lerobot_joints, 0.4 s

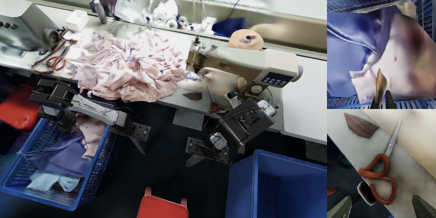R joints -42 81 40 -51 -39 -91, 218 -263 64, 41 48 -77, 75 -66 -2, 88. L joints 96 135 69 -14 1 14, -37 612 -130, 0 17 -99, 99 -15 -2, 10. Camera -206 -34 833, 40 11 -91, 26 -97 0
{"right_j1.pos": -42.0, "right_j2.pos": 80.8, "right_j3.pos": 40.1, "right_j4.pos": -50.7, "right_j5.pos": -39.4, "right_j6.pos": -90.6, "right_grip.pos": 95, "left_j1.pos": 95.9, "left_j2.pos": 135.3, "left_j3.pos": 69.4, "left_j4.pos": -14.2, "left_j5.pos": 1.1, "left_j6.pos": 14.4, "left_grip.pos": 10}

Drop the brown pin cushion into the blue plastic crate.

{"right_j1.pos": -42.0, "right_j2.pos": 80.8, "right_j3.pos": 40.1, "right_j4.pos": -50.7, "right_j5.pos": -39.4, "right_j6.pos": -90.6, "right_grip.pos": 96, "left_j1.pos": 96.0, "left_j2.pos": 135.7, "left_j3.pos": 70.7, "left_j4.pos": -14.2, "left_j5.pos": 0.0, "left_j6.pos": 14.4, "left_grip.pos": 0}
